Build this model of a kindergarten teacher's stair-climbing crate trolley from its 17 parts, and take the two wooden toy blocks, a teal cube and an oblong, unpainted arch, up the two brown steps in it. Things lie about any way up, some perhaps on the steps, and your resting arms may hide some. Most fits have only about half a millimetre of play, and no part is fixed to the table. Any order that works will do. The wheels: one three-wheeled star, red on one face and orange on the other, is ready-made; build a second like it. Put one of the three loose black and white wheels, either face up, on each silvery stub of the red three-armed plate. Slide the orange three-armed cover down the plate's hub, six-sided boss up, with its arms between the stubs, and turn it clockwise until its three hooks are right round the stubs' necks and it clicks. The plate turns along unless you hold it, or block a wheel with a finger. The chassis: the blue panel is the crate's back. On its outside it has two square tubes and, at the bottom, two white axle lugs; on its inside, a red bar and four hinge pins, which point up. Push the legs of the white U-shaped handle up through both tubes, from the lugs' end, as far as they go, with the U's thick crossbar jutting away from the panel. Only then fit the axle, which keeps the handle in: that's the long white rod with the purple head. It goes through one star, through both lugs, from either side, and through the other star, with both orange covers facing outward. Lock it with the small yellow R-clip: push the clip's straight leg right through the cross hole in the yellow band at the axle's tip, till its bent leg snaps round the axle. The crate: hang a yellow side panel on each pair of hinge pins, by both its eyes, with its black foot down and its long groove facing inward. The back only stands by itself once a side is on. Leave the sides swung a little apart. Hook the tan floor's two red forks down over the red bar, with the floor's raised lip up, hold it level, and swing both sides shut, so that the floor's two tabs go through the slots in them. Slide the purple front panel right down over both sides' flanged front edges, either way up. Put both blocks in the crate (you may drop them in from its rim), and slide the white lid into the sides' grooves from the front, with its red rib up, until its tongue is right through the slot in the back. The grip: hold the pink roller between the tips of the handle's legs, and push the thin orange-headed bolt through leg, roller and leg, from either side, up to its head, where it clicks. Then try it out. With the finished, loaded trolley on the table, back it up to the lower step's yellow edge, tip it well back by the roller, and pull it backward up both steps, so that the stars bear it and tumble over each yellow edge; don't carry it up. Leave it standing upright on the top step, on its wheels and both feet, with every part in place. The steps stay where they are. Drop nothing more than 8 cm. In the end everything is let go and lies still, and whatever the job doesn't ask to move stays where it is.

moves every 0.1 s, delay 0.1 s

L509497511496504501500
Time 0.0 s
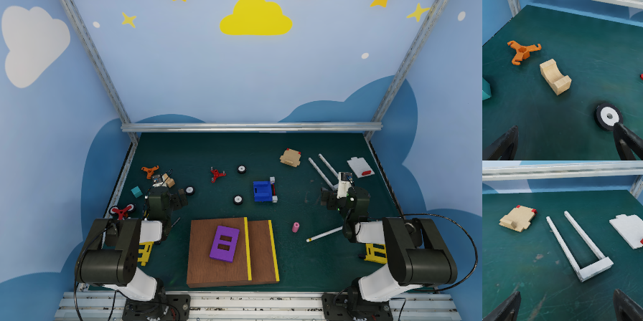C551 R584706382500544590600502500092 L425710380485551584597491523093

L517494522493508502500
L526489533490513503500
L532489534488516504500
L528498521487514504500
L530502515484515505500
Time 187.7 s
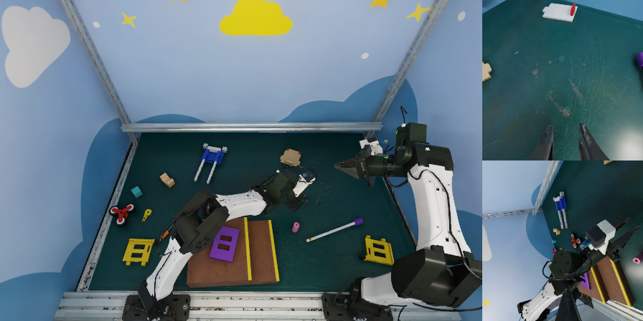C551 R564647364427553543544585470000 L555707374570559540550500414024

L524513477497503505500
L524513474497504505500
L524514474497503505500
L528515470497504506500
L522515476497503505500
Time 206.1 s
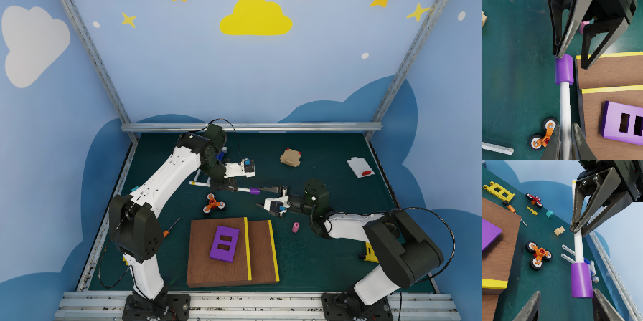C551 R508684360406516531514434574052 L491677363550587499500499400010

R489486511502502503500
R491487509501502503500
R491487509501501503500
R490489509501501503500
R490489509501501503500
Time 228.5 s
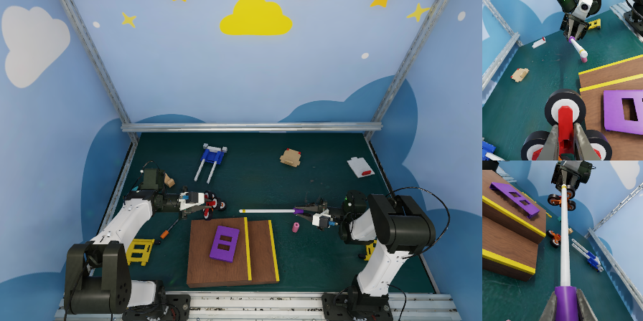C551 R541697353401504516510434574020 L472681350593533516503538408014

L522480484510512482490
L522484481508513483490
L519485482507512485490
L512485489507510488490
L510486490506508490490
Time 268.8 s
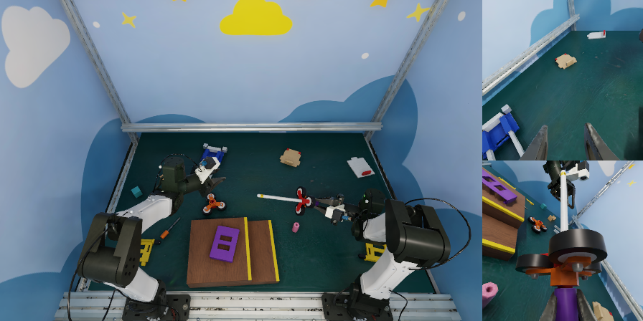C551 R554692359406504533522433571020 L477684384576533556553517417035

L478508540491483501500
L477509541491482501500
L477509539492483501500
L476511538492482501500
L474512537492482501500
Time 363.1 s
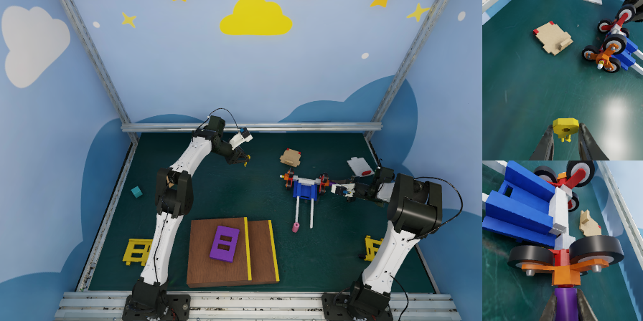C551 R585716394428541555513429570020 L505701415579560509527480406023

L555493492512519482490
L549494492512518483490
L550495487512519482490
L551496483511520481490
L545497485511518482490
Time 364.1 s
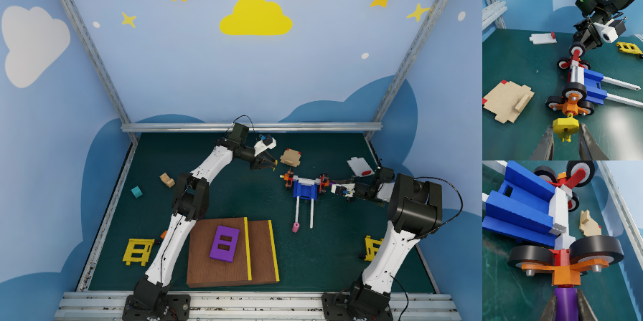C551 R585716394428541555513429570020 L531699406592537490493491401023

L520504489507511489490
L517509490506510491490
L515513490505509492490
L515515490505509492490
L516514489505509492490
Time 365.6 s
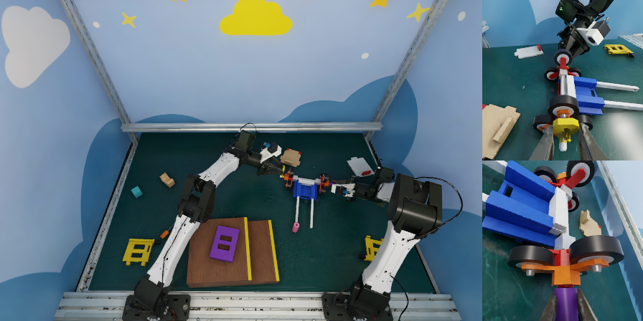C551 R585716394428541555513429570020 L537703402594528481481498402023

hold
L499498502
L499498502
L499499502
L499499502
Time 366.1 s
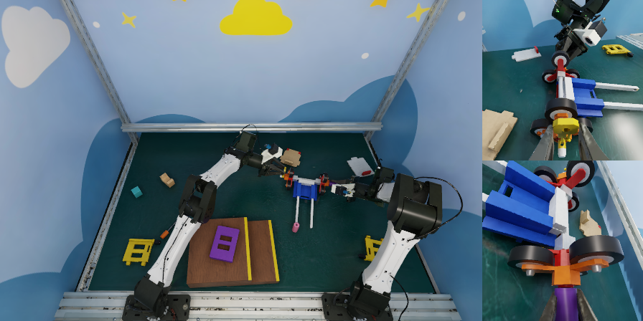C551 R585716394428541555513429570020 L538703401594527480479500402023

L498499502
hold
L499502500
L500502499
hold
L498503501
L497505502500499501490
L497506502
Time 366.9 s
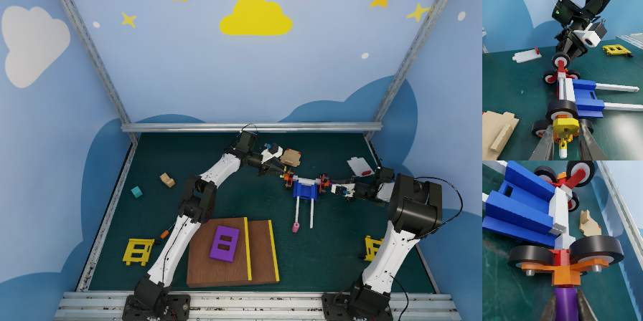C551 R585716394428541555513429570020 L538702401594526480479501402023

L498508501
L498508501
L498508501
L498507501
L498507501
L498507501
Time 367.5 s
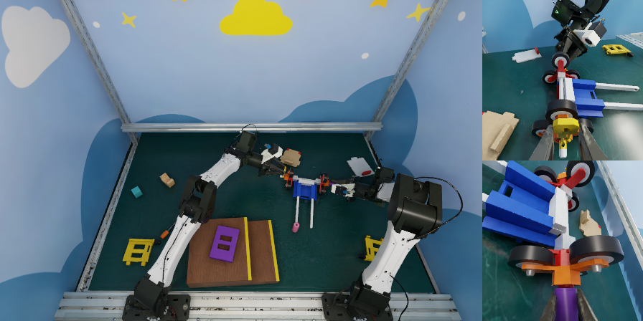C551 R585716394428541555513429570020 L538703401594527480479501402023

L499506502
L499503503
L499501503
L499501503
L499501502
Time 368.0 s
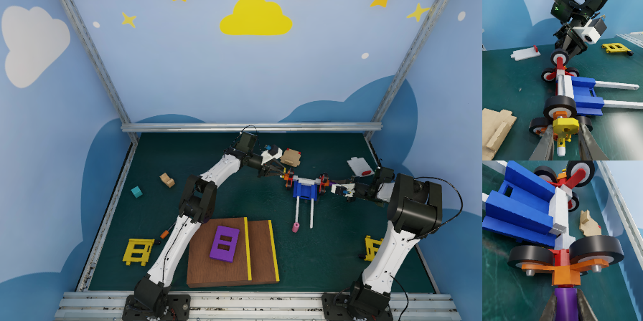C551 R585716394428541555513429570020 L538704401594527480479500402023

L499501502
L499501502
hold
hold
hold
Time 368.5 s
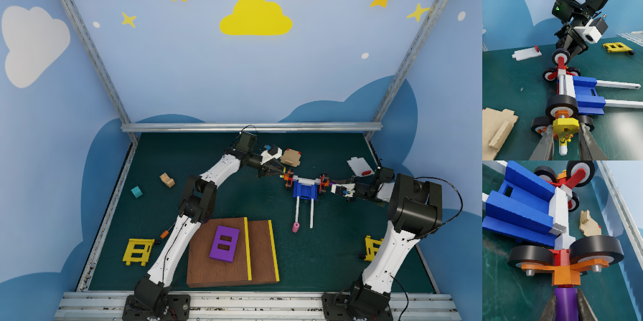C551 R585716394428541555513429570020 L538704402594527481480501402023

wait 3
L502501498
L503503498
L503504498
L502505498
L502506498
L502507498
L503507498
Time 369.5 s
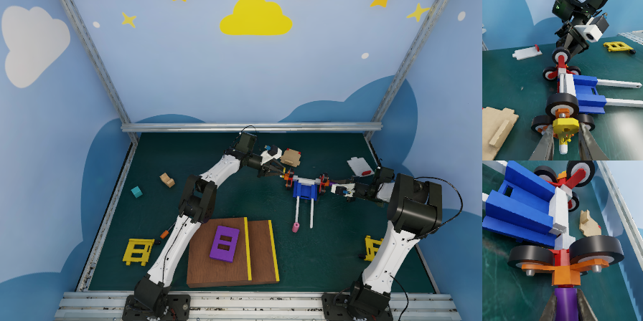C551 R585716394428541555513429570020 L538705402594527481480501402023

L502507498
L502508498
L502508498
L502507498
L503505498
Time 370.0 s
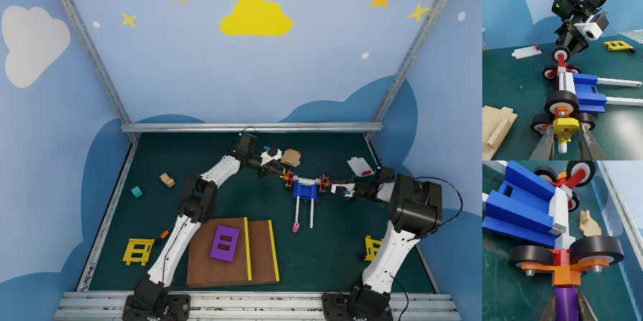C551 R585716394428541555513429569020 L538706401594527481480501402023

L502504498
L502504498
L502504498
L502504498
L502504499
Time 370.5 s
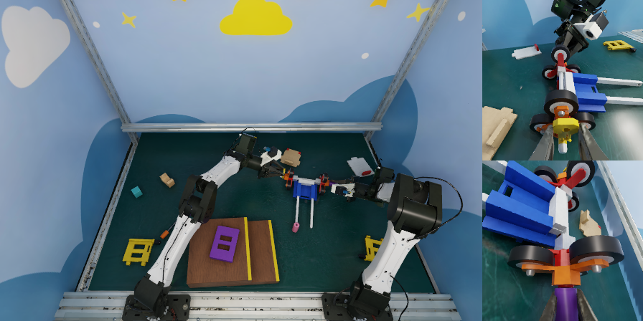C551 R585716394428541555513429569020 L538707401594526481479502402023

L501502500
hold
hold
L500503500
L500505500
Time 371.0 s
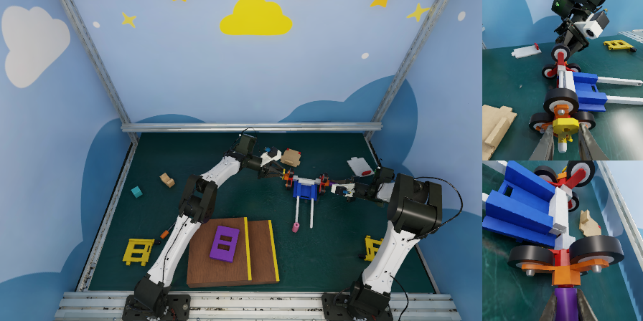C551 R585716394428541555513429569020 L538707401594527481480501402023

L500507500
L500508500
L500509500
L500509500
L500508500
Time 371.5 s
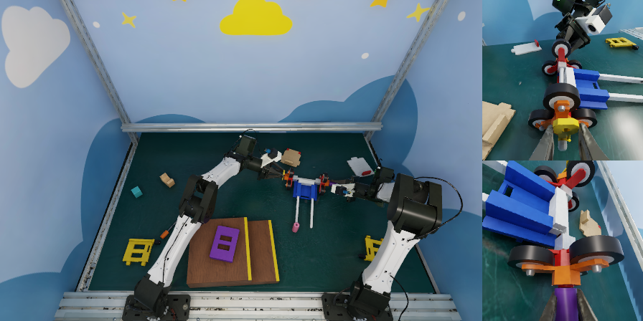C551 R585716394428541555513429569020 L538709401594528482480501402023

L501510500
L501512500501501500490
L501513500
L500513500
L500513500
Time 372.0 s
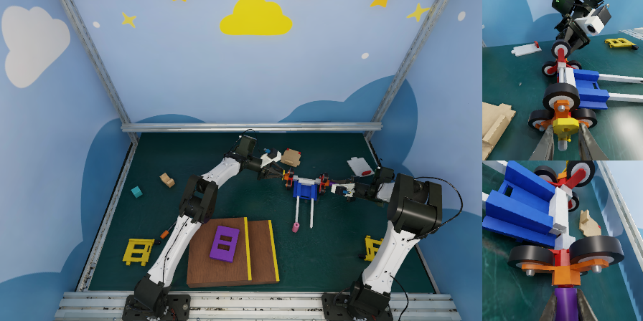C551 R586716394428541555513429569020 L538709402595527481480502402023

L500513500
L500513500
L500513500
L500513500
L500512500
L500513500
L500512500499498503490
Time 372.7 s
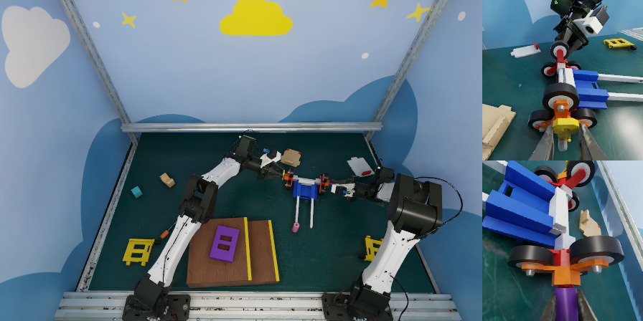C551 R586716394428541555513429569020 L538709402595525480479503402023

L500512500499498503490
L500512500499498503490
L500512500499499503490
L500512500498499503490
L500512500498499503490
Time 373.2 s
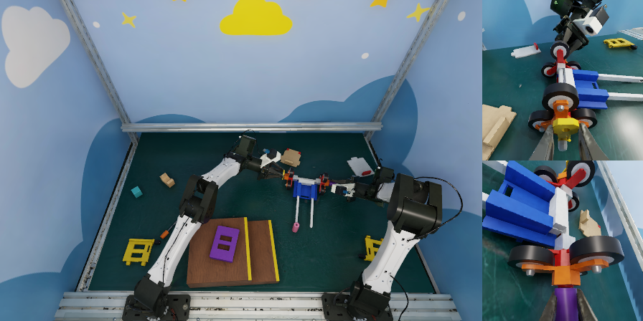C551 R586716394428541556513429569020 L538709402595525480479504402023

L500512499498498503490
L500512499498498503490
L500512499498498503490
L500512499497498504490
L500512499497498504490
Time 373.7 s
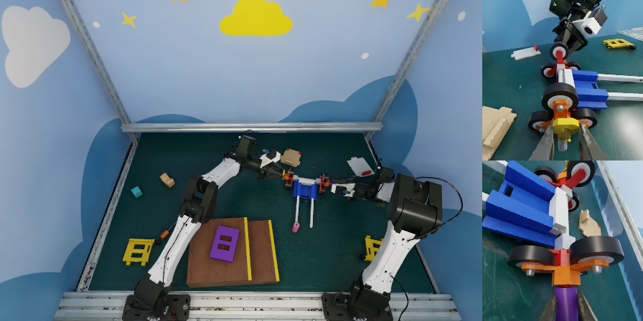C551 R586716394428541556513429569020 L538709402595524480478505403023

R499500499500500500521 L500506500499499502490
R500500499500500500521 L500501500500500500490
R500499500500500501518
R500493504503499501500
R500493505503499501500 L500501499498500501522
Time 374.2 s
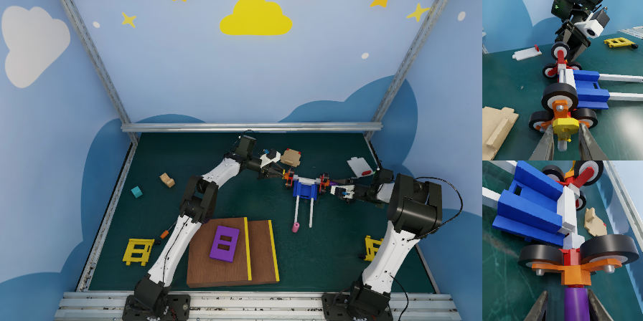C551 R585718392428544555513431572039 L538709402595524480478506403023

R500494505503499501500 L499502498498500501522
R504492503503500501500 L499501498498500501519
R508491501503500501500 L500489497
R510489499503500501500 L501477498502502496500
R512487496503500501500 L502476499503502496500
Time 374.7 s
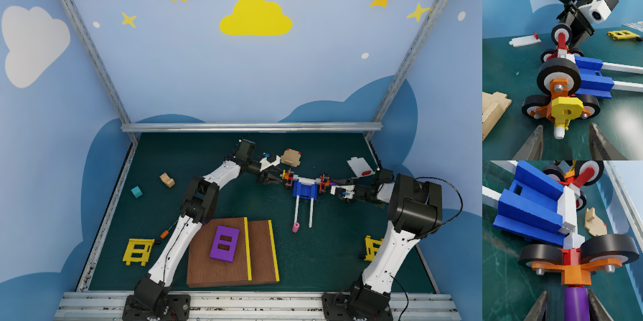C551 R586719392429544555513431572039 L537716402594528481480501402044

R515483494503500501500 L502476499503502496500
R516480493504499501500 L502476499503502496500
R512478496505498501500 L498476500503502496500
R506477500506498501500 L493476502503502496500
R501478502506498501500 L489480503502501497500
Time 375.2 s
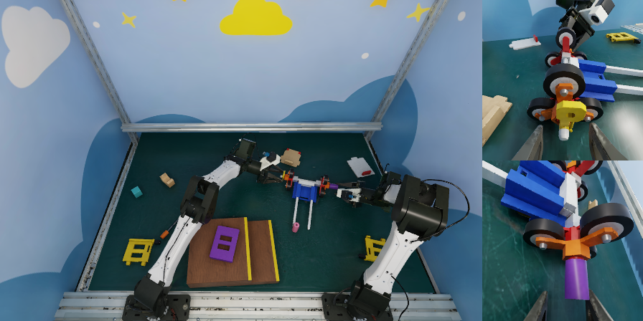C551 R591719388430546554513433573039 L538712402595526481479503402044

R499478504506498502500 L487488503
R500478504506498502500 L486494503
R500478504506498502500 L485497504
R501480505506499501500 L484497504
R501486504505499501500 L485495503
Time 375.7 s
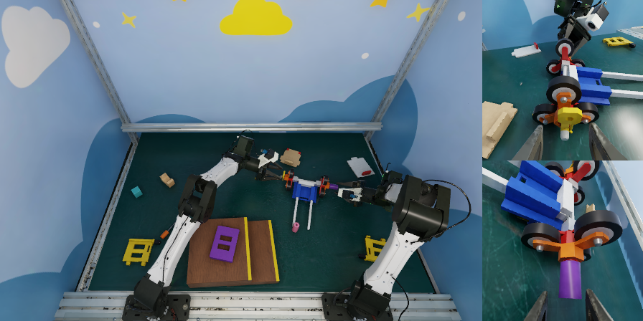C551 R591715389428543555513431571039 L535710402595525480478504402044

R501494502 L485494502
R502499501 L485493503
R501502501 L488495502
R501502501 L491496502
R500502501 L493497501
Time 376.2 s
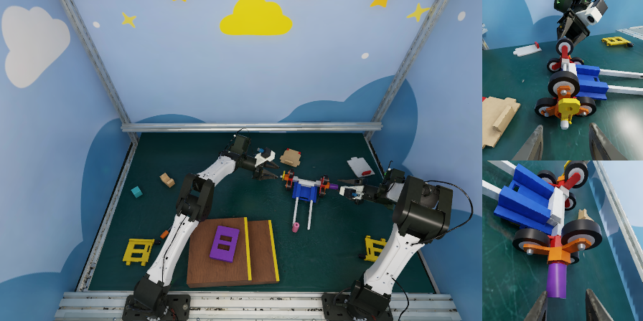C551 R591713389427541555513429570039 L532709403595525480478504402044

R501502501 L494496501
R501502501 L494496501
R500502501 L494496501
R500503500 L495496501
R500503500 L495498502
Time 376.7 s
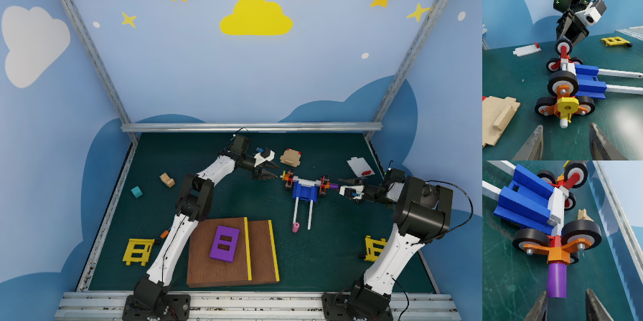C551 R591713389428541555513429569039 L531708403595525480478504402044

R500503500 L497500501
R500503500
R500503499
R500503499 L501501499
R500503499 L502501499
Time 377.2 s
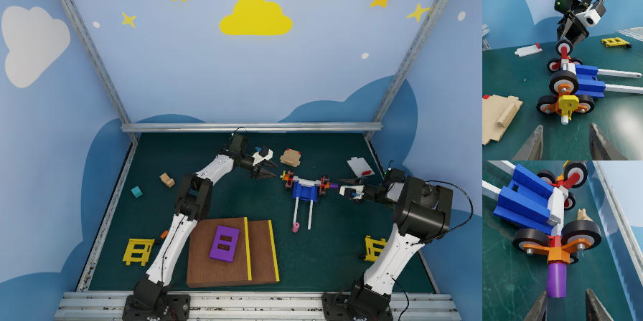C551 R591713390428541556513429569039 L530708403595525480479504402044

R500503499
R500503499
R500502499
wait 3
R505498491503502501500
R510495484507503503500
R514492471508506502500
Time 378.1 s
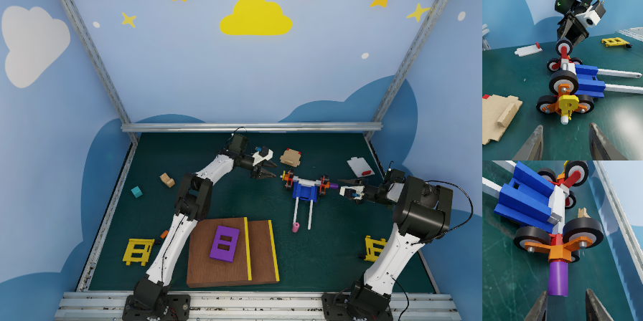C551 R593715388428540557515429569039 L530708403595525480479504402044

R516482465509508501500
R512475472510507498500
R509475481504507494500
R506483486495508492500
R502491486486509490500
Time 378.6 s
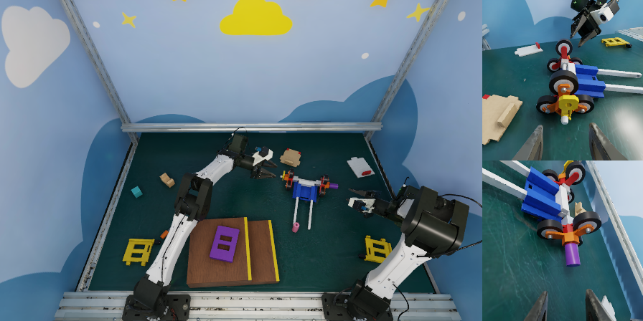C551 R598711377435538566521425563039 L530708403595525480479504402044

R502499484479511489500
R501505481474511489500
R501508479472511489500
R501508476471510487512
R504504474472510486512
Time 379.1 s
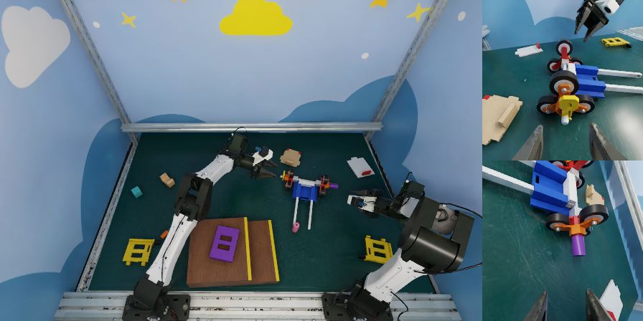C551 R599710372449561560519440577045 L530708403595524480479504402044

R506501470473510484514
R507501466474510484508
R507500462474510483511
R508500460474509482507
R510497458474508481510
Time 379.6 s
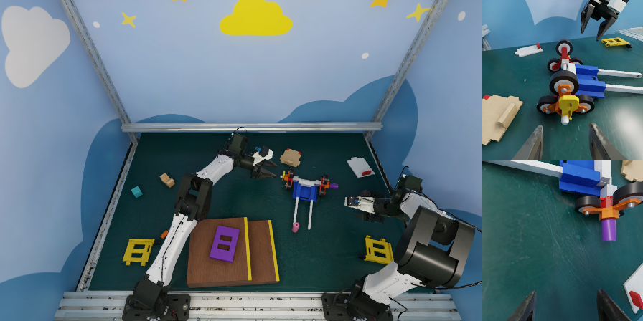C551 R600710363464582545518458589063 L530708403595524480479504402044

R512496456475508480506
R514494453476508479509
R514492451476507478507
R516490450476506477510
R517489450477505476507
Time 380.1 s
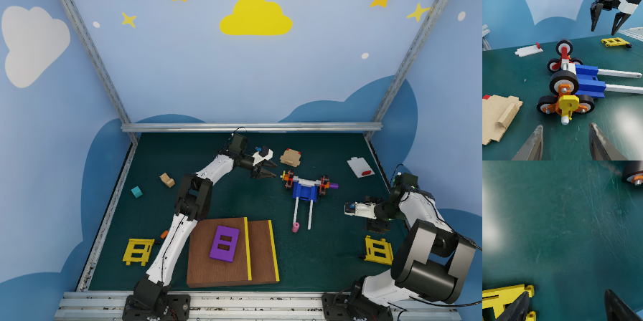C551 R604708348488597521517482597079 L530708403595524480479504402044

R520491450478505476509
R520492453480504478506
R518495460483503481500
R515502466486502485500
R512507471489502488500
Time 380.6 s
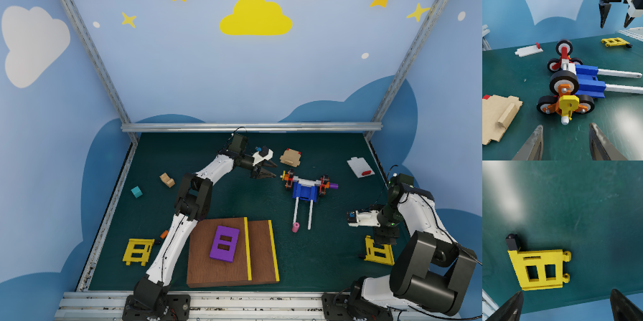C551 R609707336508600502519496598087 L530708403595524480479504402044

R509510475491501490500
R509508480493501491500
R509506485495501492500
R509505487496501492500
R509505487496501493500
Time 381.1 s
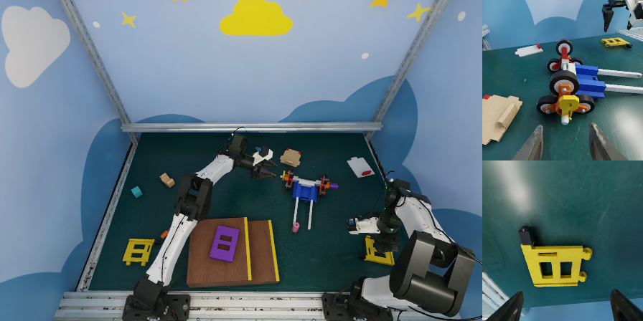C551 R610710331513599495519502598087 L530708403595524480479504402044

R508506486496500493500
R508505487496500493500
R507503488497500494500
R507500490497500494500
R506499491497500495500
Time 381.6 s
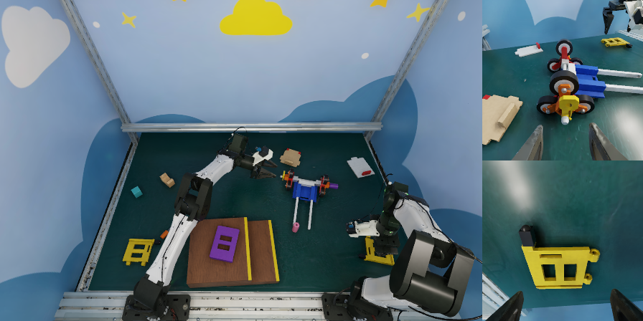C551 R611712330515599494519503598087 L530708403595524480479504402044

R506499490497500495500
R505499490497500495500
R504499491498500496500
R503499494498500497500
R502499497
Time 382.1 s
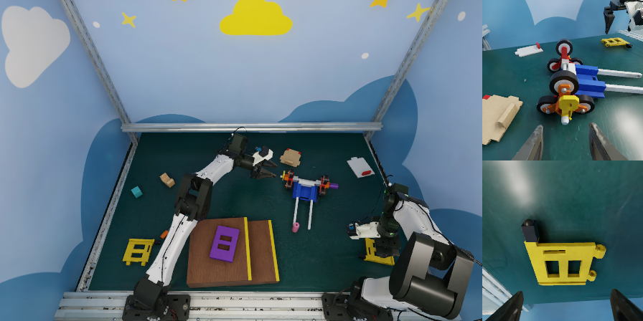C551 R612712328519598493520504598087 L530708403595524480479504402044

R500500498
hold
R499501499
R498501499
R498501499
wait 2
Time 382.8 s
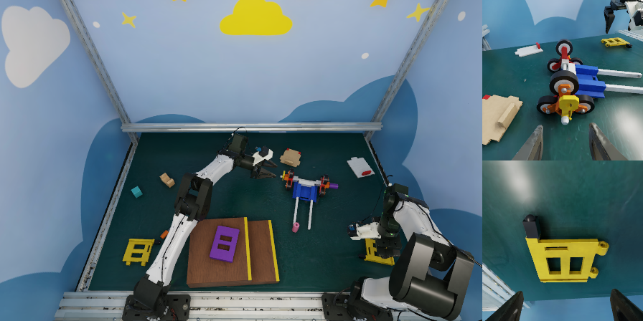C551 R613712328520598492520504598087 L530708403595524480479504402044

hold
hold
R501507499
R502513498
R502519498
R504519501
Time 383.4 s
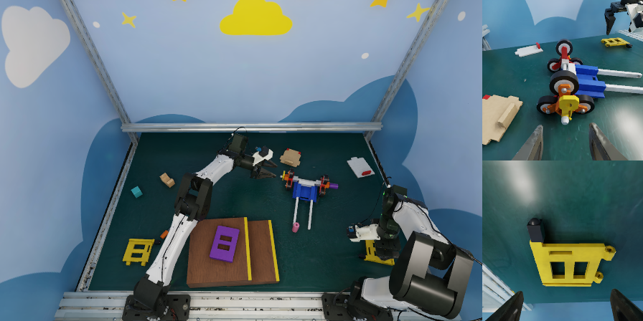C551 R612715326518598489520507598087 L530708403595524480479504402044

R506515504
R506512506503499499500
R506510506503499499500
R505510506
R505507505
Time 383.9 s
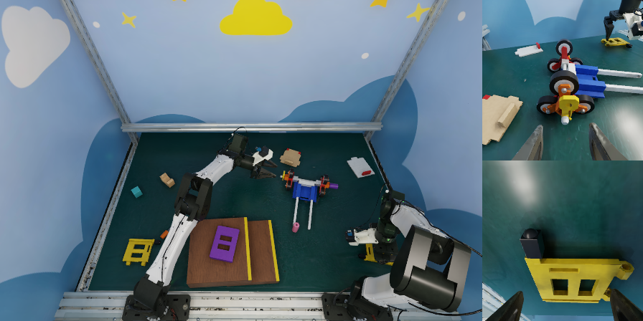C551 R613720325518598489520508598087 L530708403595524480479504402044

R505507504
R505508504
R504509503
R503506503
R503503504
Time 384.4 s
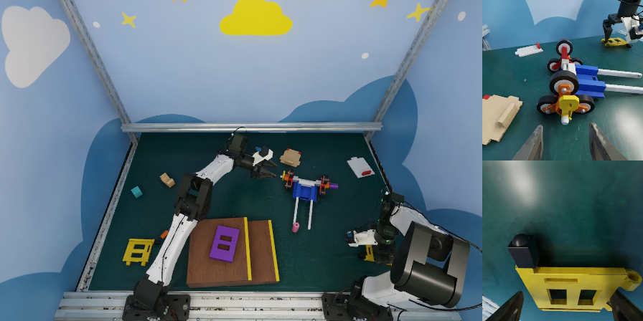C551 R613723325518598489520507598087 L530708403595524480479504402044

R503502504
R503501503
R503501503
R502501502
R501501502
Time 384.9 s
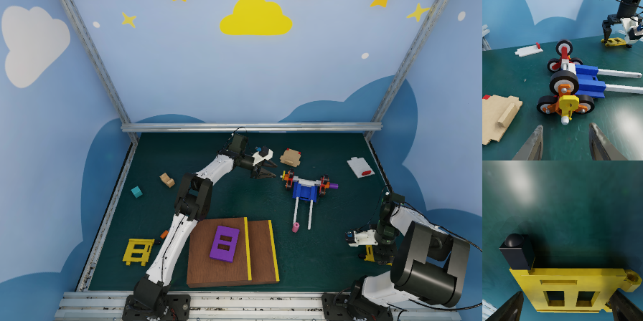C551 R614723326519598490520506598087 L530708403595524480479504402044

hold
hold
hold
R499500500500500501492
R499500499500500501492
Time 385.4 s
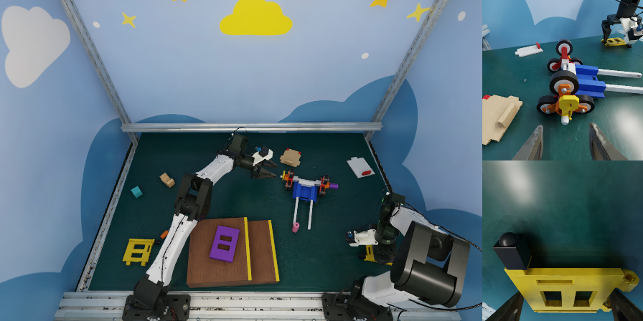C551 R615723326519598491519505598085 L530708403595524480479504402044

hold
hold
hold
hold
R499500499500500500460
R499500498499500500460
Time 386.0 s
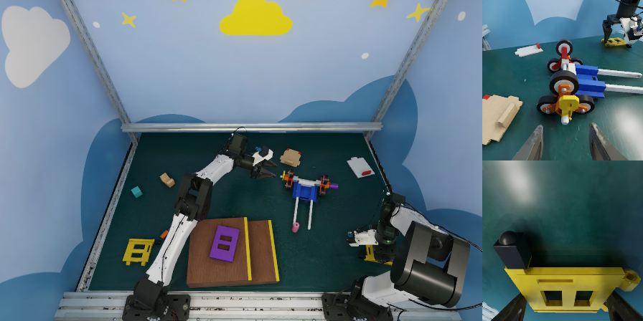C551 R615723326519598491519505598076 L530708403595524480479504402044

R499494498499500500460
R499487499499500500460
R499480498499500500460
R500473500
R502476504
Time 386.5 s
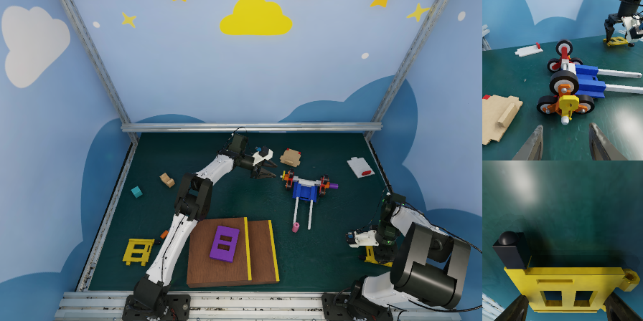C551 R614721325518598489519508598076 L530708403595524480479504402044

R502483504
R501490502
R501492502
R502492504
R503492505
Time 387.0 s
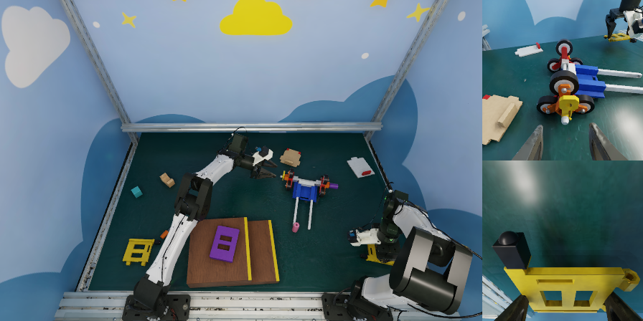C551 R614718325518598488519508598076 L530708403595524480479504402044

R503493506
R502495504
R501497502
hold
hold
